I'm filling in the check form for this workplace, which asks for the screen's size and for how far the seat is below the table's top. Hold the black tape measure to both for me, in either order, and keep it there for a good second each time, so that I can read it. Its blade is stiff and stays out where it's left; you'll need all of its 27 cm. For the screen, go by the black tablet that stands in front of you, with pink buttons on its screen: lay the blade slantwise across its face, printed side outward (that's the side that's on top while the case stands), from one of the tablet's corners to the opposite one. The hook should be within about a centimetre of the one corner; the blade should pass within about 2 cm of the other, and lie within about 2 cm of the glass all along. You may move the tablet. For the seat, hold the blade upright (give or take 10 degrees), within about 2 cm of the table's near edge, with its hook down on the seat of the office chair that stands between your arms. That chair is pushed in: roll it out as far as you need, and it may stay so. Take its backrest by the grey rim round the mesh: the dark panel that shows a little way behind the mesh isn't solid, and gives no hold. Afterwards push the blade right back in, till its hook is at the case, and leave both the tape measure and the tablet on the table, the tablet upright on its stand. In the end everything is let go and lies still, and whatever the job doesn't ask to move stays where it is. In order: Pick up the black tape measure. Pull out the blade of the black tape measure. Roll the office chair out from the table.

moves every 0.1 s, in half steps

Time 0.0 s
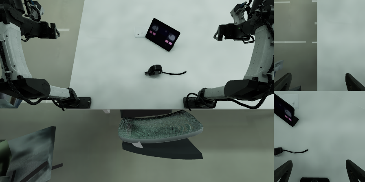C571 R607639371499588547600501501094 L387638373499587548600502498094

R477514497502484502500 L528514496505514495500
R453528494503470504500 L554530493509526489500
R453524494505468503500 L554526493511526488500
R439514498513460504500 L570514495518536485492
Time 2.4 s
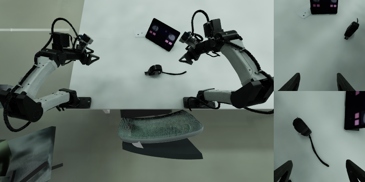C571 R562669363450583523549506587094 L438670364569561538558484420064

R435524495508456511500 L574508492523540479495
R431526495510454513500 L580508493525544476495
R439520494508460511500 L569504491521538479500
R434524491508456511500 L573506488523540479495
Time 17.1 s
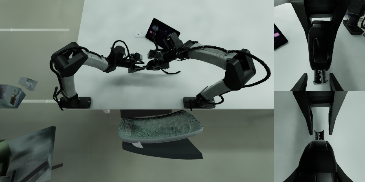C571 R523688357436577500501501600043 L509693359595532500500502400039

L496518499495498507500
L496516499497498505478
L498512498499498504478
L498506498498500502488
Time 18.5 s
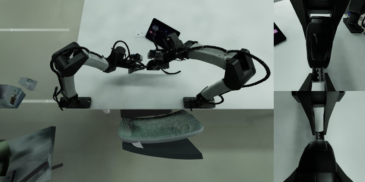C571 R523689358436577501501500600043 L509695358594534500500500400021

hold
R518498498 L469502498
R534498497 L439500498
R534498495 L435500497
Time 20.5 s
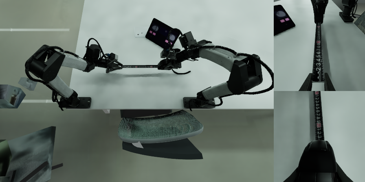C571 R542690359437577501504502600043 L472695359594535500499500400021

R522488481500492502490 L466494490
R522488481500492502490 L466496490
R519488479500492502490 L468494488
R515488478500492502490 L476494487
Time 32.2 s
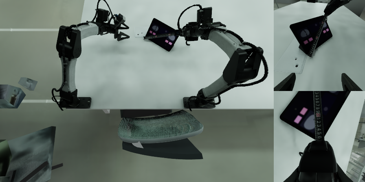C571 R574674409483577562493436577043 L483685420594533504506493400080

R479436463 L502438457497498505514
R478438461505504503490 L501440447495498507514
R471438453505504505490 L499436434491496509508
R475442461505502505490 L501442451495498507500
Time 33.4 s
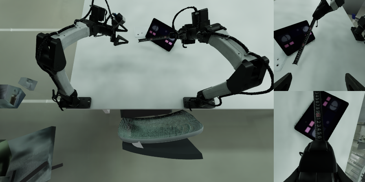C571 R565667397481577562492436577043 L483663392591542501507487401093

R487476447496506503490 L500466439495498507500
R487478447494506503490 L497474434493496509500
R484478442492506503490 L495478418490496514500
R489480447494504503490 L499476436493496509500
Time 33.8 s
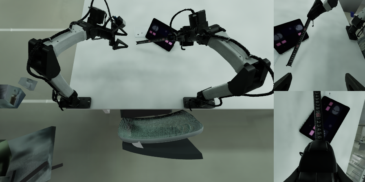C571 R561666393480578560492438578043 L483659381589546499507485401093

R491478447494506503490 L498474438495496509500
R493476446494506503490 L493482434493496511500
R488478441492506503490 L491486418492496515500
R493480448492506503490 L494484438493496511500
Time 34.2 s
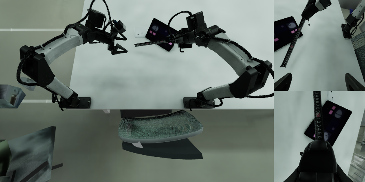C571 R558665388480579558492440580043 L483656369587550497507483402093

R493478448492506503490 L493486436493496511500
R493476446492506503490 L491494435492494515500
R488472441492506503490 L491498416490496517500
R493470448495504505490 L491494437494496515500
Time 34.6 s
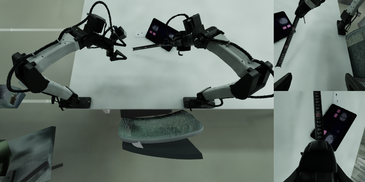C571 R555666382479582554492444582043 L482654357584555495507481402093

R495468450495506505490 L488494439494494515500
R495466450493506505490 L487500437494492519500
R488466443491506505490 L487502419493494521500
R491466451495504505490 L490498439494494517500
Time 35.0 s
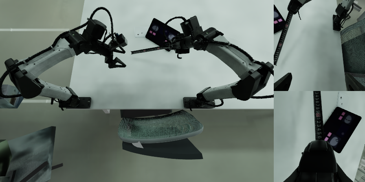C571 R553667377479584550493448585043 L481652345579561493507480402093

R494462452495506505490 L486496443494492519500
R494460452493506505490 L486498441495490521500
R490460445491506505490 L488492423497490523500
R494462452493504505490 L490484443500490516500
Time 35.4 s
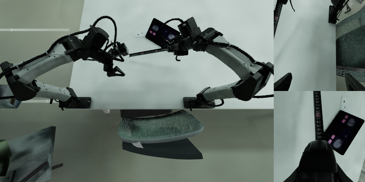C571 R550666373477586547493451587043 L480654333572569490508478403093

R495466450491504505490 L489474449502488512500
R497468448489504506490 L489470451503486510500
R492466441487504506490 L491460437505488509500
R493466446489504508490 L496456454506490503500
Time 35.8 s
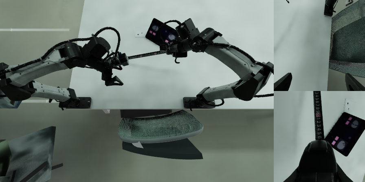C571 R548665369477587543494455589043 L478653321566575490509478403093

R492470445489504508490 L495446460506486499500
R494474442485504506490 L492446457506486497500
R491472435483502506490 L490440441508488497500
R494472444485502508490 L492442459507488495500
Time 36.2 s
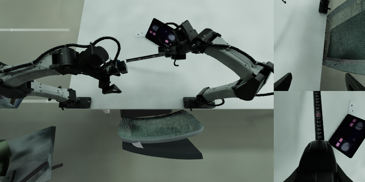C571 R545665364476589539495459591043 L476649310564577490509480402093

R494474444485502508490 L497442464505486493500
R494478440483502506490 L500446458505486493500
R491478433479500507490 L502442441505488493500
R494476440483500506490 L504448457503490492500
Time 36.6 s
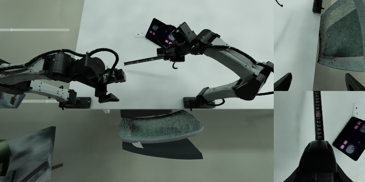C571 R543665359474590534495463593043 L475644298563577490507481402093

R496478442481500507490 L516450466503488490500
R496482440481500507490 L525456460501490490500
R493484432477500507490 L534452439500496488500
R496482440481500507490 L532458455498496488500
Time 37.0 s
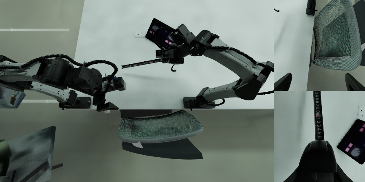C571 R541666355472592529496468595043 L476640289564576488504481402093

R498482440478500505490 L535466459501492490500
R498484438478500505490 L538472450503492490500
R495486432476500505490 L545470429503496490500
R498486440478500505490 L539474448501494490500
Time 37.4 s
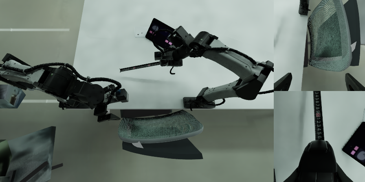C571 R538666351470592524496474596043 L479640278563577487501482402093

R500488439478500505490 L542476454501492490500
R502490437476500503490 L546480449500492488500
R499494430474498503490 L551484429500496488500
R503494435476498501490 L547484445498496488500
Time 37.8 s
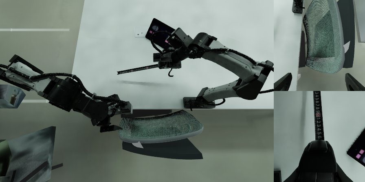C571 R536666347467592519496478598043 L482642269560579487499484401093

R505498435474500502490 L551486447498494488500
R507500432474500500490 L555486444498494486500
R504504427472500500490 L559492429498498486500
R509504430474498500490 L552492440496498486500
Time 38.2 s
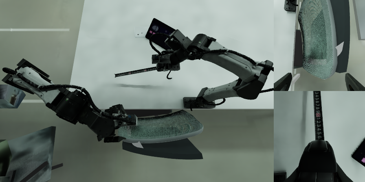C571 R533666343464592514496483599043 L485647260558580486496486401093

R511508434473498498490 L550492453496496488500
R514508440475500497490 L549486461496494486500
R514506440475500497490 L549484459496494486500
R514504442477498497490 L545488462496494486500
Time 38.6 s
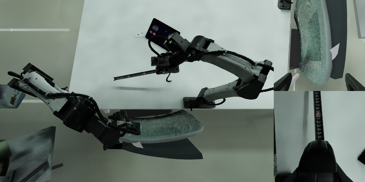C571 R533668340464593510496488599043 L488650254556582486495486401093

R515502446479498497490 L542488468496494486500
R515500447479498497490 L541484472496494486500
R515502449481498496490 L539480475496494486500
R515502449481498496490 L539480475496494486500
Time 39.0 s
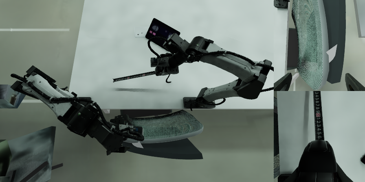C571 R532668338463593507496490599043 L489652252555582486495486401093

R515502449481498496490 L539482475496496486500
R516500451482498498490 L539484475496496486500
R516498455482500498490 L537480477496494486500
R516496457484500498490 L534476479496494484500
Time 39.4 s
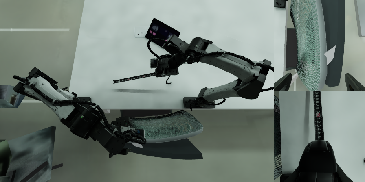C571 R532669337464593505496493600043 L490653250554583486495487401093

R515494460486498498490 L532474484496494484500
R517494459486498498490 L531474488496494484500
R517494459486498498490 L531474490496494484500
R517494463488498498490 L531474490496494486500
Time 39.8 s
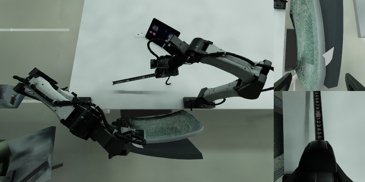C571 R532668335462593503496495600043 L491653249556582486495486401093

R518498471489500495490 L527478490496494488500
R516502482493500495490 L519486491499496492500
R511506490495500495490 L508496497
R508504497
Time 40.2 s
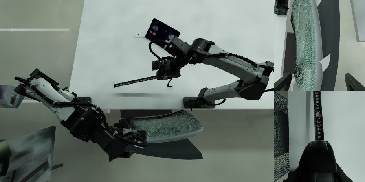C571 R534668332464593500496499600043 L494650248560579486496485401093

hold
hold
hold
hold
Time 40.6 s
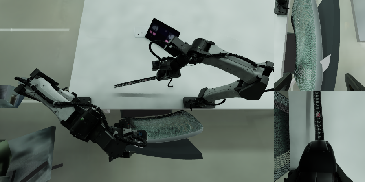C571 R534668331464593499496499600043 L494650248560579486496485401093

hold
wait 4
L510526497
L518548496
L522564495
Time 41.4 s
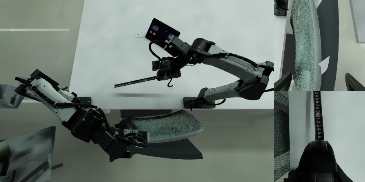C571 R534668331464593499495499600043 L496652247561578486496485401093

L520574497
L516566496
L514552498
L512542502
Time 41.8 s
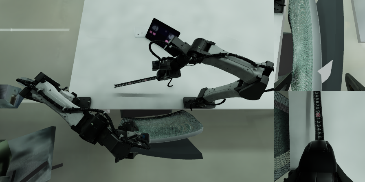C571 R534668331464593499495499600043 L498659246561578486496485401093

L510540503
L509542505
L507544507
L507544509
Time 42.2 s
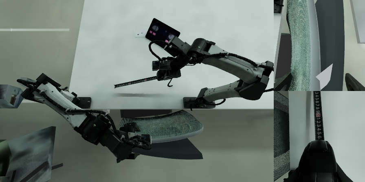C571 R534668331464593499495499600043 L499662245561578485496484401093

L507544509
L505538509
L501534510503502504487
L499530510503502504487
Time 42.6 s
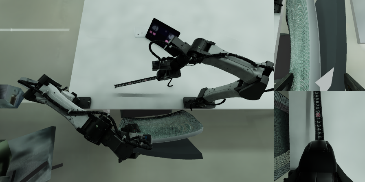C571 R534668331464593499495499600043 L500663244562577485496484401085

L498528512503502504492
L496526513503502506500
L496524513503502506500
L495518511
